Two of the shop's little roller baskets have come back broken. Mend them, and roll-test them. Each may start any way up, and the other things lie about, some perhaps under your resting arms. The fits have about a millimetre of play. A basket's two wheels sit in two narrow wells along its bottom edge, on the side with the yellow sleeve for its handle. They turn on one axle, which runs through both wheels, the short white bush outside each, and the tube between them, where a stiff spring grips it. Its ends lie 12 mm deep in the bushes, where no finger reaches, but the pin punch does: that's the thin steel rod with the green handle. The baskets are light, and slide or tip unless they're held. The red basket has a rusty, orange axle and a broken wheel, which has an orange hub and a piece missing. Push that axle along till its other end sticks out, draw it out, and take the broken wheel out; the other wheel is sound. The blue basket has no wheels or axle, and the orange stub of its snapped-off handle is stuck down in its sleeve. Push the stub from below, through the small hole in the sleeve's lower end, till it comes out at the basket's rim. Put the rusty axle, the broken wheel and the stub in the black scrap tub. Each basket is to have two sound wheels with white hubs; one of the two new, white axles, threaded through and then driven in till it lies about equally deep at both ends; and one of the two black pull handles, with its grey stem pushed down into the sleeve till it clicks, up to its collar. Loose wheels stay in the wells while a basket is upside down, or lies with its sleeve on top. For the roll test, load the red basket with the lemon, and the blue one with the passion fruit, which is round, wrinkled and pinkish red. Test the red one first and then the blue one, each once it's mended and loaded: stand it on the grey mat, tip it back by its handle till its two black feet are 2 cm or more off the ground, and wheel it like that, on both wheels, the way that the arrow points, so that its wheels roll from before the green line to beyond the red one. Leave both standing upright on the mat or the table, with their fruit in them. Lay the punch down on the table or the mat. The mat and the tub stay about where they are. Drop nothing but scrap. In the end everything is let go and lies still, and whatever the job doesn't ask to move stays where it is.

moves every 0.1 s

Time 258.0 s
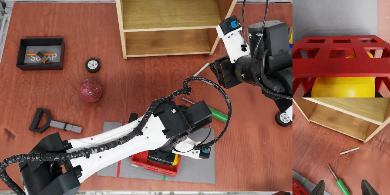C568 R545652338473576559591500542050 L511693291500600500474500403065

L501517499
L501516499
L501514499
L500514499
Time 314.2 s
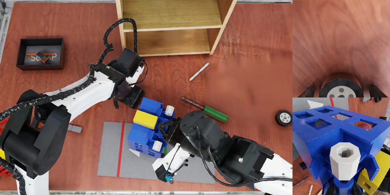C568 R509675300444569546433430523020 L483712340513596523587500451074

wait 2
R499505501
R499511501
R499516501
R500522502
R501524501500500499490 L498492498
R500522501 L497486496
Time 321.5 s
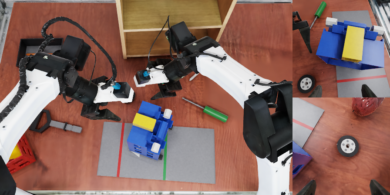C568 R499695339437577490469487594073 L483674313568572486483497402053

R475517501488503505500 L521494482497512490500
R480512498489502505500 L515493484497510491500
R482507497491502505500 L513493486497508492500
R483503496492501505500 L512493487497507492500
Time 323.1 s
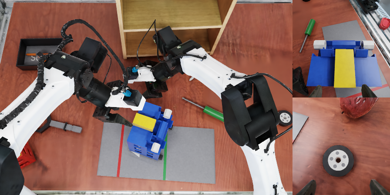C568 R490705341432572484474497597073 L491673309571566476468500405053

R496499494496499501500 L501497492497502497500
R499500496 L500499494498501498500
R501501497 L500500496
R502501499 L499501498
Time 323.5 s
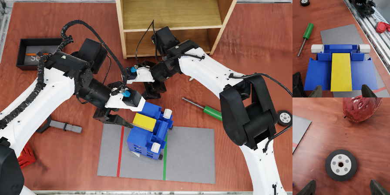C568 R489704340431571482474499596073 L492672307573563474467499406053

R502501499 L499501499
hold
hold
hold
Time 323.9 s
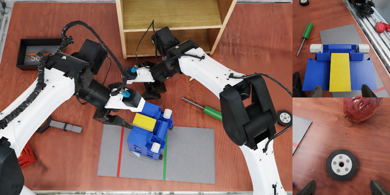C568 R489704340432571482474500596073 L492673307573563473466499406053

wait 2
L502502500
L505504499
L508506499
L510506500501500499500
R496504499 L511505501
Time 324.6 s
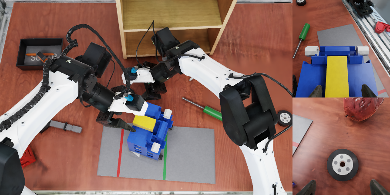C568 R489705340432571481474500596073 L494675305572563472465498406053

R490507498 L511505502502499498500
R487510497 L511505502
R485512497 L510505503
R487514497 L509502504502498498500
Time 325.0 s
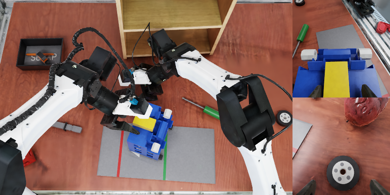C568 R486705339431570481473499596073 L496677304572563472465499406053

R492513499 L506500505
R494512500 L505500504
R494511501 L505499504
R493512500 L506500503
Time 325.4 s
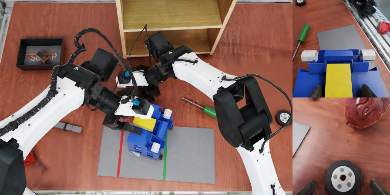C568 R484707338431570481473499596073 L497678305573563473465500406053

R492514499 L507500502
R492513499 L506500502
R495511500 L504500503
R497510501 L502500503
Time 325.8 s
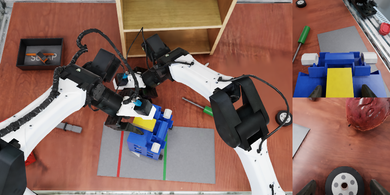C568 R482708337431570481473500596073 L499678305574562473465501406053

R499509502 L502500503
R500508502501501497500 L502500503
R500509502501501497500 L502500503
R500508502 L501500502
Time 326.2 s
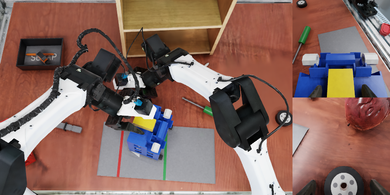C568 R482709338431570481473500596073 L499678305574562473466501406053

R499507501 L500500502
R499504501
R499501502
R499499502
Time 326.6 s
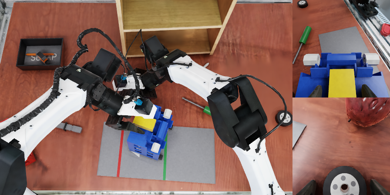C568 R482711337433572482474500597073 L499678305574562474466501406053

R499499502
R499498501
R499498501
R500498501
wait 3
R499498501
R499498501500500501460
R499498501500500501460
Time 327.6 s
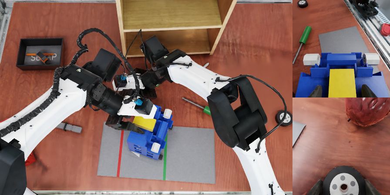C568 R482711338433572482474500597053 L499678305574562474466501406053

R499498501500500501460
R500499501500500501460
R500499501500500501460
R499498501500500501460
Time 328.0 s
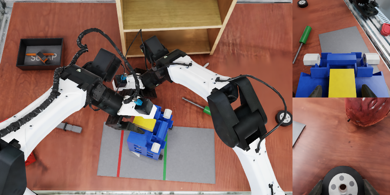C568 R482711338433572482474500597051 L499678305574562474466501406053

R500499500
R500499500
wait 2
R501486500
R503473500
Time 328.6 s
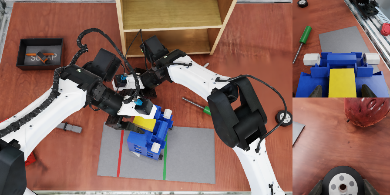C568 R482711338432572482474500597051 L499678305574562474466501406053

R513463503503499498490
R522455505507499498490
R531449507511498497490
R529451509512498497490
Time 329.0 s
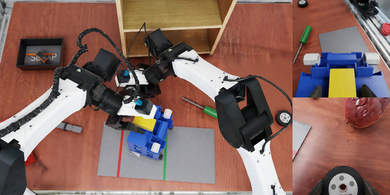C568 R485705338434573482473499596051 L499678305574562474466501406053

R532455508513498496490
R535461505513497494490
R539462505514497493490
R534466503513497494490
